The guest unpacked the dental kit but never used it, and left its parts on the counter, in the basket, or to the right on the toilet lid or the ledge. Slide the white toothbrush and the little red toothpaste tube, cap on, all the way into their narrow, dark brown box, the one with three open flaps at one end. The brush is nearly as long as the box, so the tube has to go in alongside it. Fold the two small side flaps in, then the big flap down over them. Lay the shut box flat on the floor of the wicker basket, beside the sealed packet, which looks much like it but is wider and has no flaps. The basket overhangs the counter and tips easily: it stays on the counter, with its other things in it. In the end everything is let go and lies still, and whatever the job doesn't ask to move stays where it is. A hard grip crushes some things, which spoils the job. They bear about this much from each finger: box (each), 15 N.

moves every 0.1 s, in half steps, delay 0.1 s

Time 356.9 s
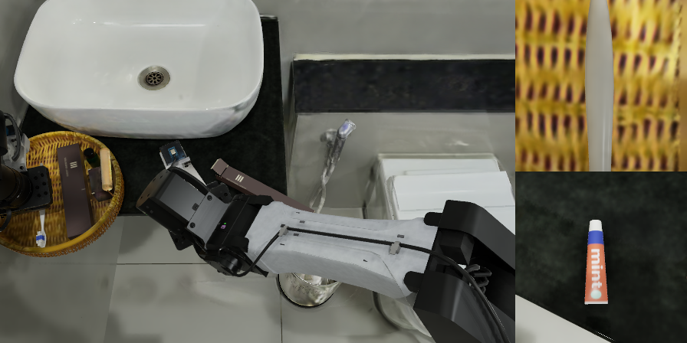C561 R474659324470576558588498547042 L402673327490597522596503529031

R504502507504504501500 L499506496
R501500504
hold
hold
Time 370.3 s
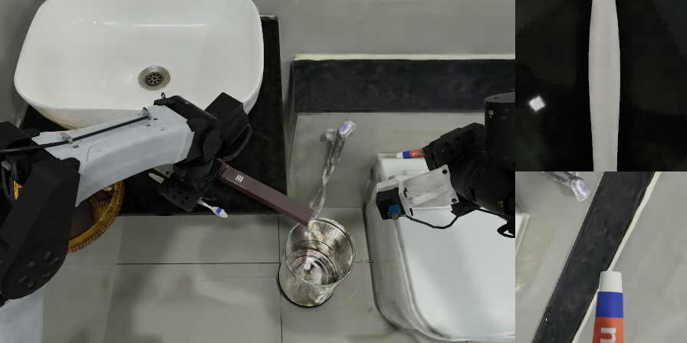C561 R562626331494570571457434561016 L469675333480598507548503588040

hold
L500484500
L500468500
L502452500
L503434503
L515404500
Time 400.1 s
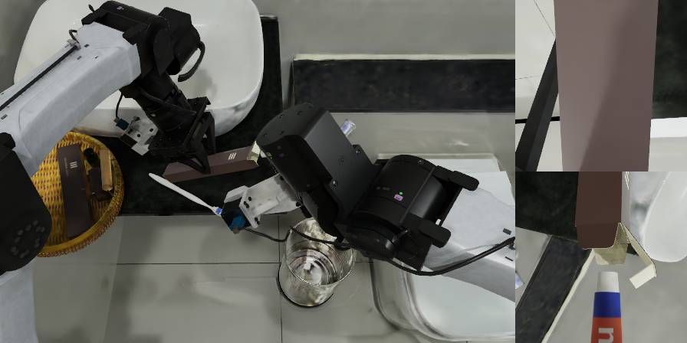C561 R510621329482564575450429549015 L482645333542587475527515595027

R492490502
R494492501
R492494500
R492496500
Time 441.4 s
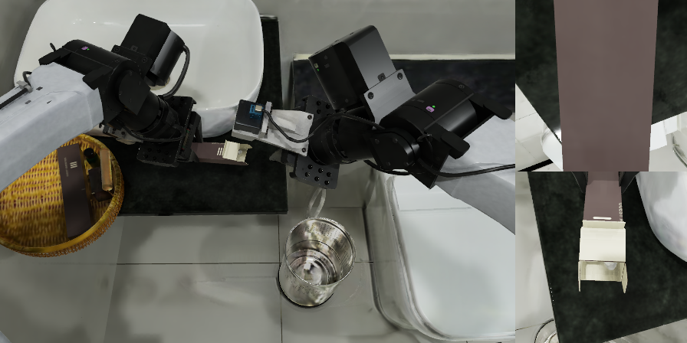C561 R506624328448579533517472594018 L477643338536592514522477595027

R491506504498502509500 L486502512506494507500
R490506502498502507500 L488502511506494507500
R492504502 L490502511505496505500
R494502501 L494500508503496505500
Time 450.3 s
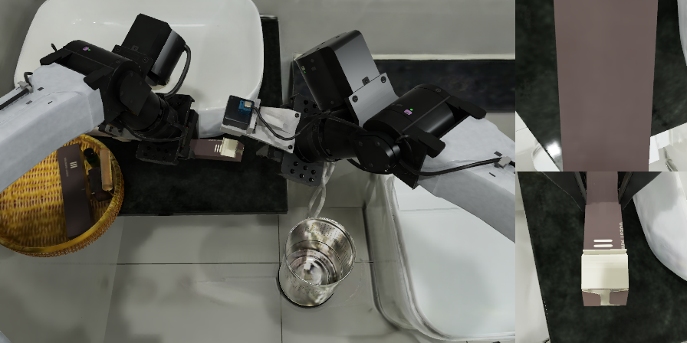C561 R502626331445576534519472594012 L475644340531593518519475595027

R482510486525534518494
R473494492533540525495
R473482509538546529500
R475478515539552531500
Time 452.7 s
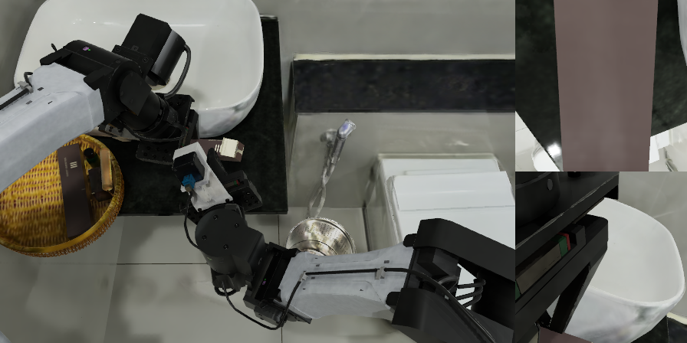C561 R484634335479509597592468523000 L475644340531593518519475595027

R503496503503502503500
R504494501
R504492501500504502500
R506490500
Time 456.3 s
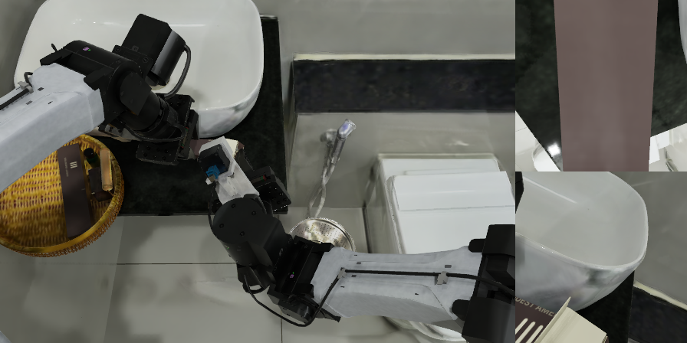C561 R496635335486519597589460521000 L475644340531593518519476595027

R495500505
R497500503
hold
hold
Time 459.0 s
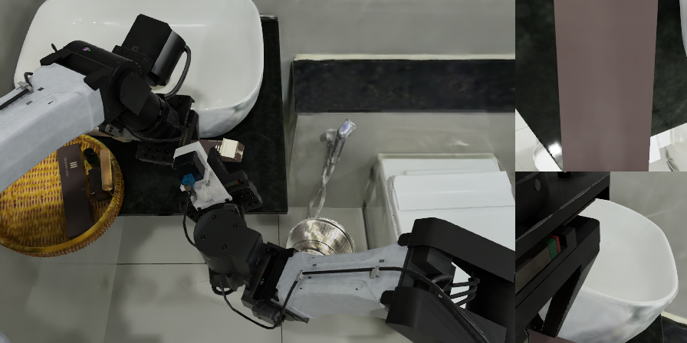C561 R485634335482508598593468520000 L475644340532593517520476595027

R508498500500498492500
R510496499498498492500
R512494497498498492500
R512492497496500493500
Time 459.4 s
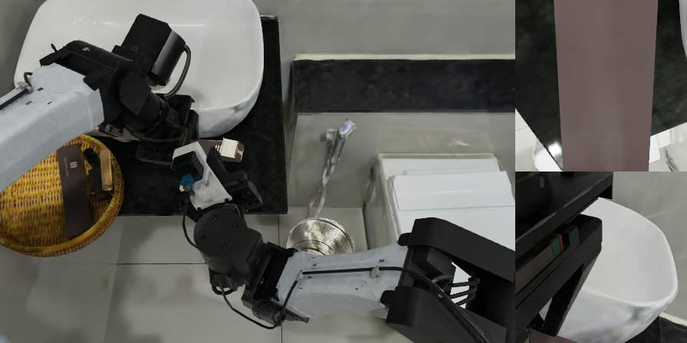C561 R485634335482508598592467520000 L475644340532593517520476595027

R514486497496500493500
R514482498495500495500
R514478498495500497500
R515476500491502498500
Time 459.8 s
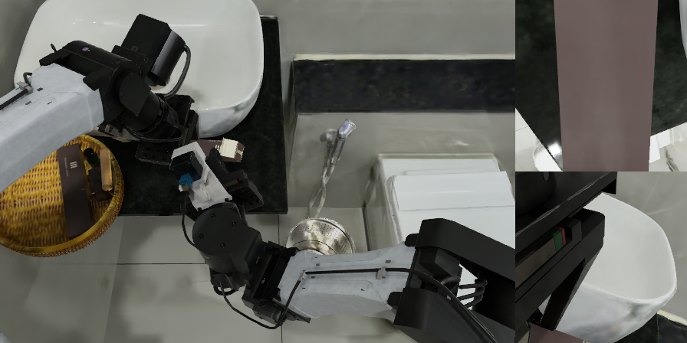C561 R485634335482510598591464521000 L475644339532593518520476595027

R517476502490502501500
R523474502490506501500
R529476501489506499500
R537480499490508494500
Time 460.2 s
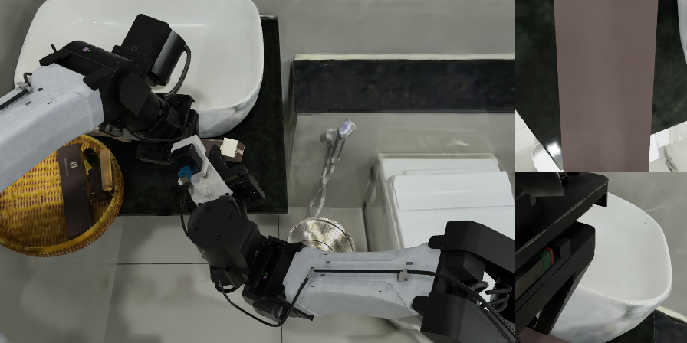C561 R486631335483514598591464521000 L475644340532593518519475595027

R543480497492508494500
R547484498496508493500 L495502497
R551492497498506492500 L495502497
R551502497499506494500 L497502497
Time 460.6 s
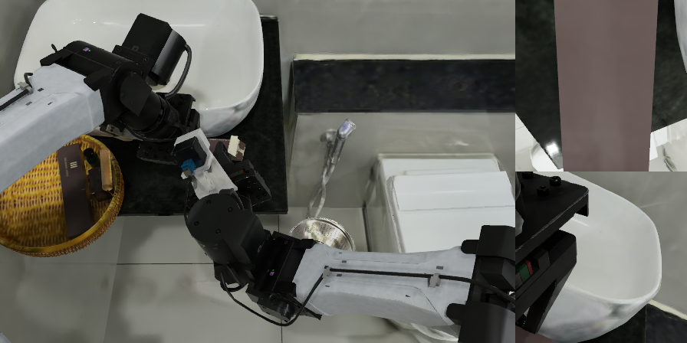C561 R489628334484516597590463521000 L476644340532593518519475595027

R550508495497506495500 L499502496
R545508499499504496500
R545508499
R537512499
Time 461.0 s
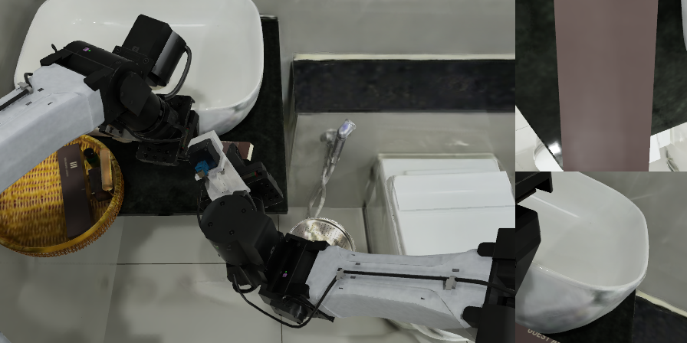C561 R493630334486517597590461520000 L475644339532593517519476595027

R531514500
R521520503
R513520503
R509518502
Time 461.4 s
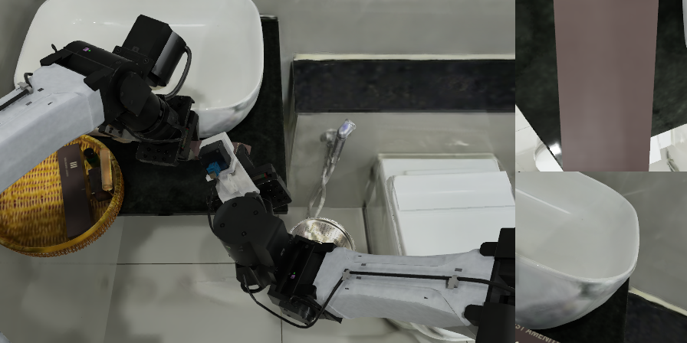C561 R496631335487516598591462519000 L475644339531593517519476595027

R504524501
R501528504497498495500
R499528504497498495500
R495526503497498495500
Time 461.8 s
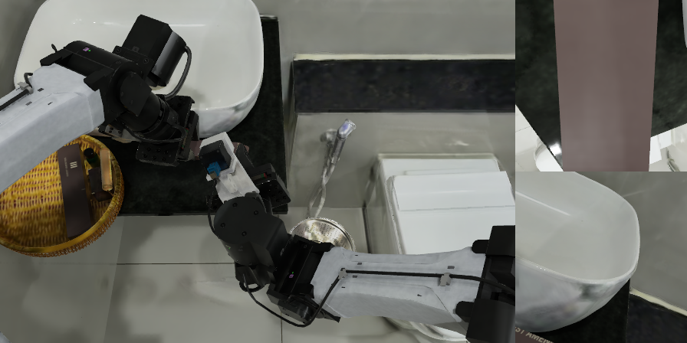C561 R496632335487516598591462518000 L475644339531593517520476595027

R497518503
R499512502
R500510500
R500510500 L504498501
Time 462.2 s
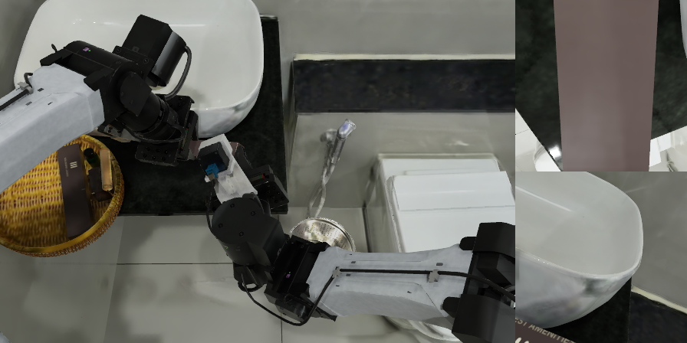C561 R496634336487516598591462518000 L475644339531594518519476595027

R500510500 L504498501
R500510500
R500510500
R500510500
R500510500
R500510500
R500508498
R500508498
R500508498
R500508498
R500508498
R500506498
R500506498
R500506498
R500504498
R500504498
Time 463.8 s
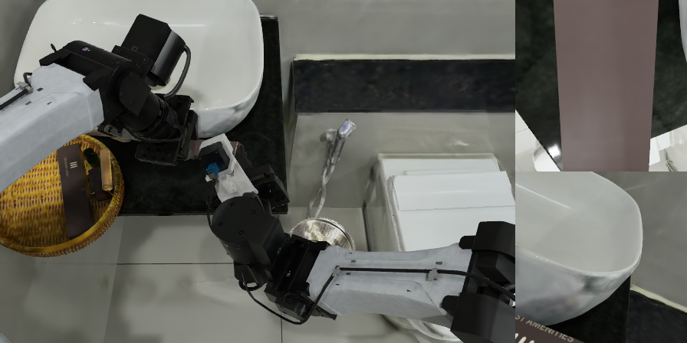C561 R496634336488517598590461518000 L475644340531593518519476595027

R500504498
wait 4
R506496492
R515492486
R519490470
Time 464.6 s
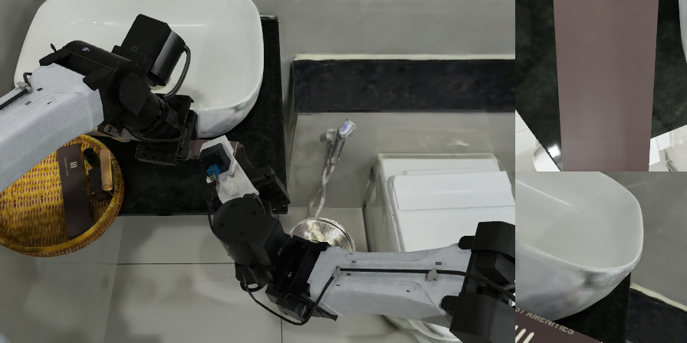C561 R496636336488518598590460519000 L475644339531593518519476595027

R521478462
R516464459504502507500 L497502503
R515454463507506513500 L490506502
R520452474508510516500 L488508501500498506500
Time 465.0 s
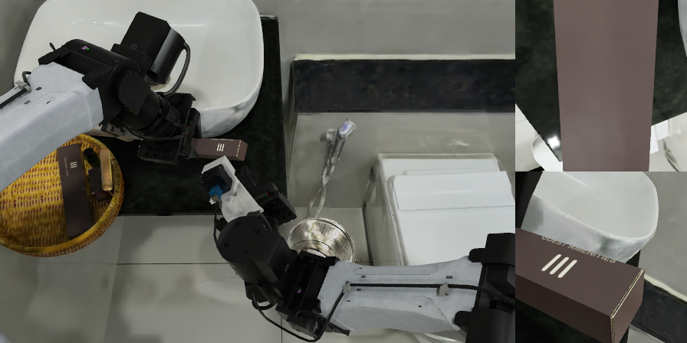C561 R497640330483522596586455525000 L476643340534592517519475595027

R524456480508514516500 L488508501500498506500
R525458483508516516500 L490508501
R525456485508516516500 L490506501
R525454485508516516500 L491506498
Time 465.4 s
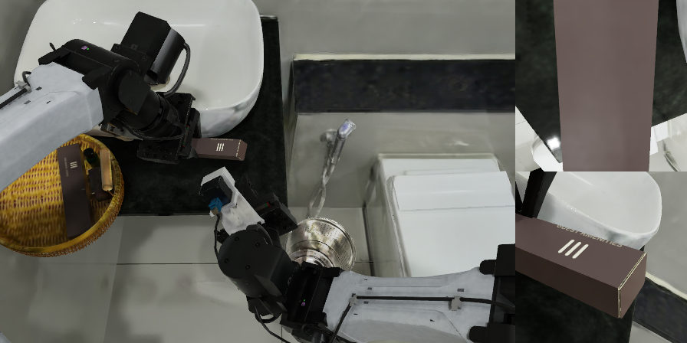C561 R497640326482522596585455526000 L476643340534592518519475595027

R527454485508516516500 L493506498
R524454490508514516500 L495506497
R523456494508514516500 L497506497
R521456501508514516500 L499504496
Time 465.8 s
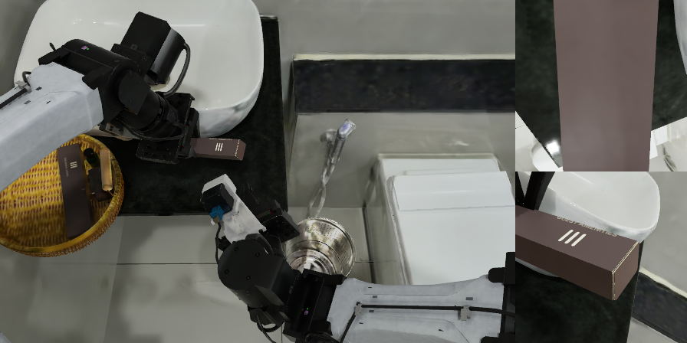C561 R498639324482522596585455526000 L476643340533593518519475595027

R521456501508514516500 L499504496
R519456501508514516500 L500504498
R519456501508514516500 L500504498
R517462502508514515500
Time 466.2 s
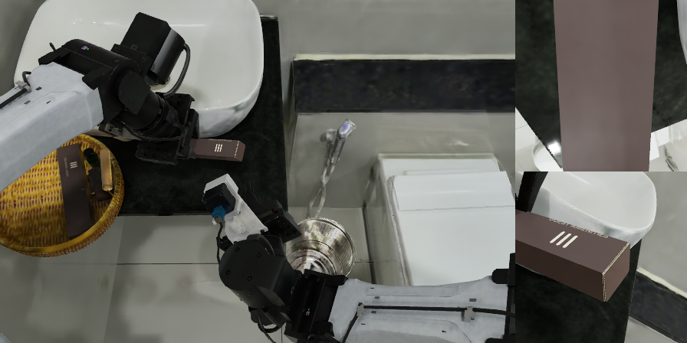C561 R499638323483521596586456525000 L475643340532593518519475595027

R513472501507510511500
R507484502504506507500
R500490502503502505500
R498494500
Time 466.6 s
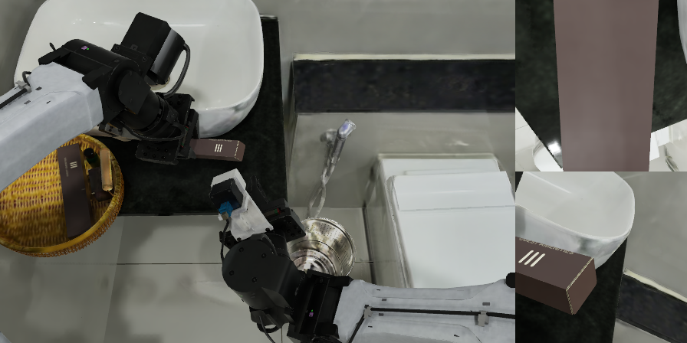C561 R501635323487518598589459519000 L475643340532593518519475595027

R498496500
hold
hold
hold
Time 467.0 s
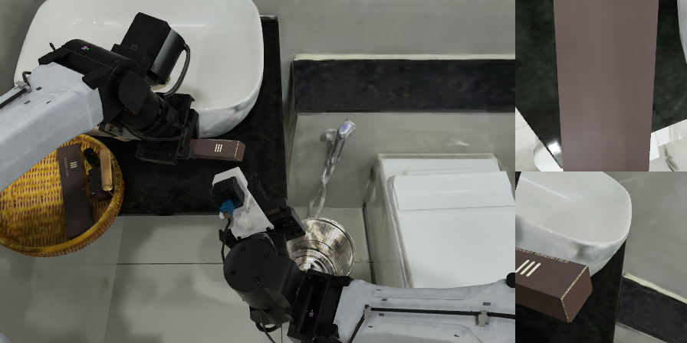C561 R501634324487517598590461518000 L475643340532593518519475595027

hold
hold
hold
hold
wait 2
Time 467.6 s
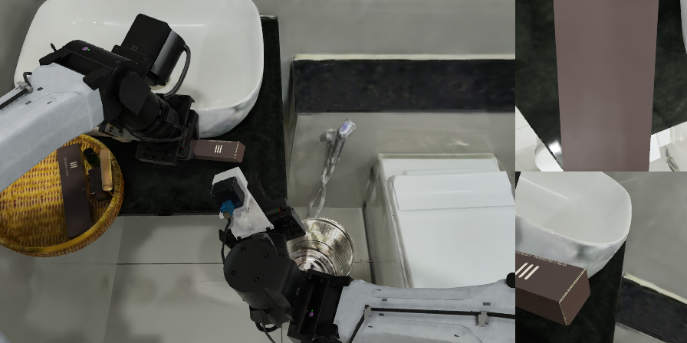C561 R501634324487517598590461518000 L475644339532593517520476595027

R505500497498500499540 L476490486505510505500
R511496495498500500540 L451482471509518512500
R517496494498500499523 L436470460512524515500
R521496493 L420448462519526518500
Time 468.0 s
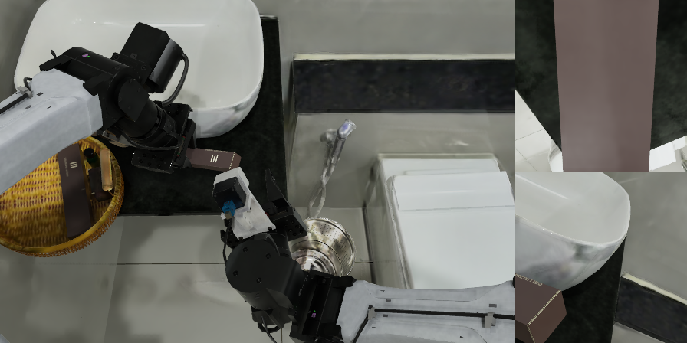C561 R502633323487517598590461518040 L472646336530594514526478594027

R523500492 L414444464519530520500
R521502493 L418454461516530523500
R521502495 L414468460513534526500
R521500495 L411474459511536526500
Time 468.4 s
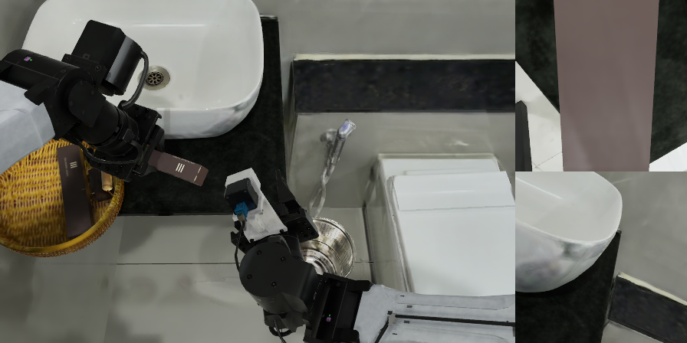C561 R505631322487517598590461519040 L461640331524595518540473588027

R521502495 L416476463510532524500
R523500494 L414478470508534525500
R523502494 L413482473509538527500
R521502495 L420488477506534523500
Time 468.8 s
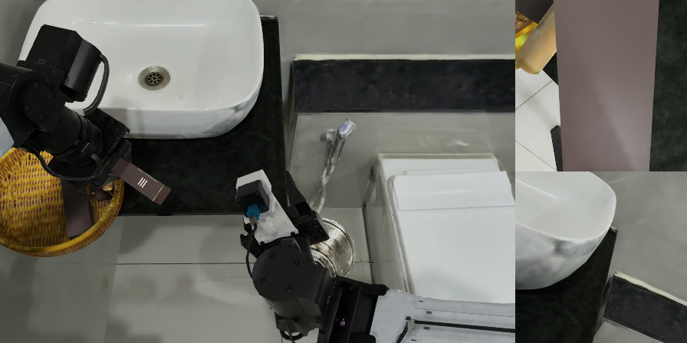C561 R508630321487517598590461519040 L448638326517597518555476580027

R521502495 L416494480506538525500
R523502494 L414496487504540526500
R521504495 L421498491506536523500
R522502497 L420502495504538524500
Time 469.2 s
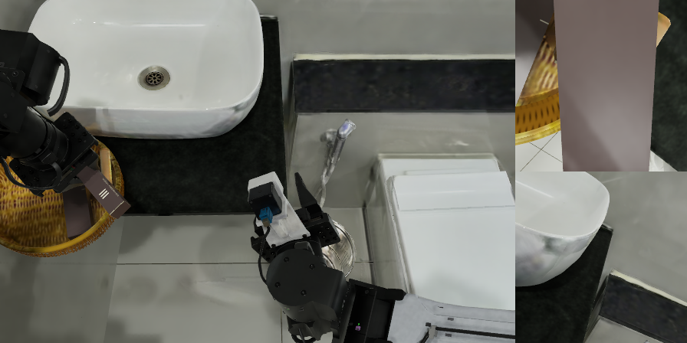C561 R512629320487517598590461519040 L435639324509598516569482570027

R522502497 L419508500502540522500
R521504495 L422508503503538522500
R521504495 L421518508500538523500
R524504496 L421528514497542521500
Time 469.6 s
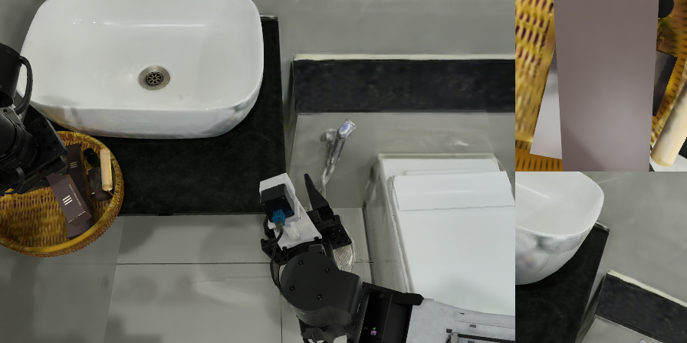C561 R514627318486516598590462519040 L423642323503599515581489558027

R522506497 L424530519497538521500
R522504497 L433534519499534519500
R522506497 L446532516502530516500
R520506497 L456530515503526514500
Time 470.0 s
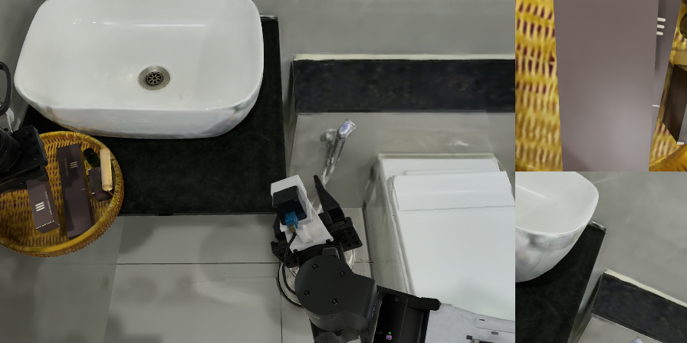C561 R517626317486516598590462519040 L412648324497599510590498544027

R518508499 L461524516503520512500
R513508501 L471512518504514509500
R513510501 L479510516506508507500
R513508501 L486512512505504505500
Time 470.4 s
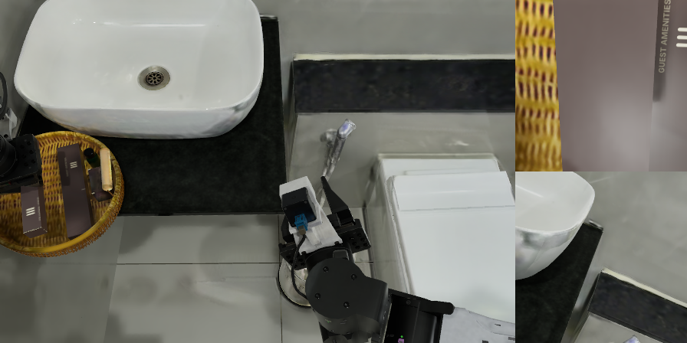C561 R519625317486516598590462520040 L408653325495599509593502535027

R515508500 L490514509505502505500
R515508500 L490514509505500505500
R513508501 L490514511505500503500
R513508503 L488512511505498503500
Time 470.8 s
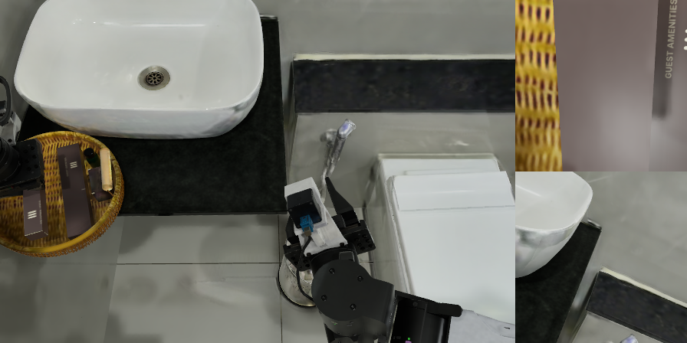C561 R521625316486516598590462520040 L408656325494599510594502534027

R513508503 L490512511505498503500
R511510503 L490506511505498503500
R507510502 L490500511505498503500
R505510503 L490494511507498502500
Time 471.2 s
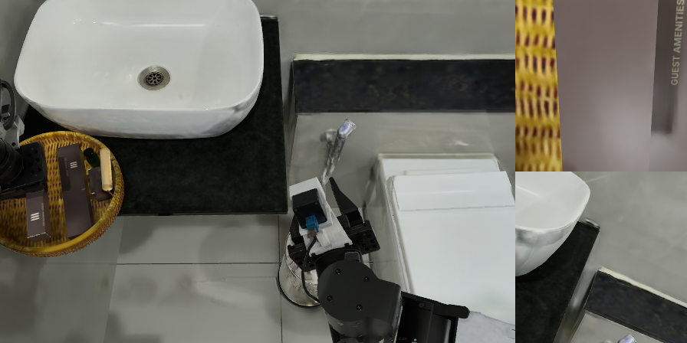C561 R522625316486516598590462520040 L407658326494599510594502533027

R505510503 L492494508505498503500
R505510503 L491494506
R503508503 L493494506
R502506501 L495494503
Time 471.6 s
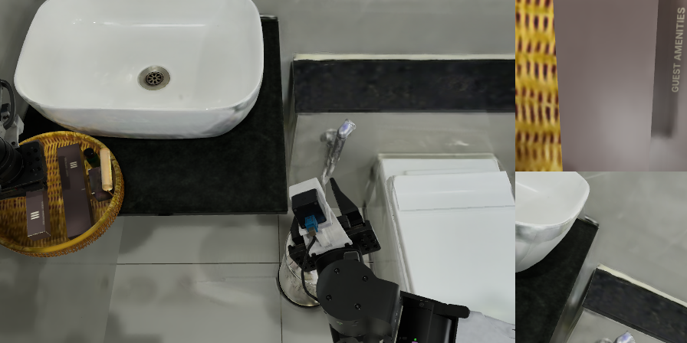C561 R522625316486517598590461520040 L407658326494599511594503534027

R500504502 L497494503
L497494503
L499496502
L499496502
